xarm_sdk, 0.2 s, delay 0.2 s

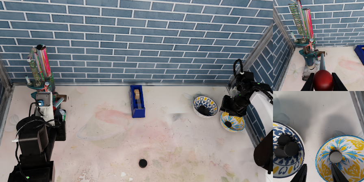R 518 -414 83, 23 -7 -97, -42 -91 -3, 44. L 397 316 295, 95 -3 -32, -4 -100 -2, 32. Camera 3 194 888, 61 -19 -77, -12 -98 14
right.set_servo_cartesian([517.8, -413.8, 83.5, -178.0, -14.1, -25.3])
right.set_gripper_position(390)
left.set_servo_cartesian([397.3, 316.3, 294.9, -176.8, -71.4, -5.3])
left.set_gripper_position(288)

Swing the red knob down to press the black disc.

right.set_servo_cartesian([491.9, -452.8, 86.5, -176.6, -8.8, -36.8])
right.set_gripper_position(380)
left.set_servo_cartesian([341.5, 315.6, 183.6, -180.3, -60.2, -5.1])
left.set_gripper_position(174)
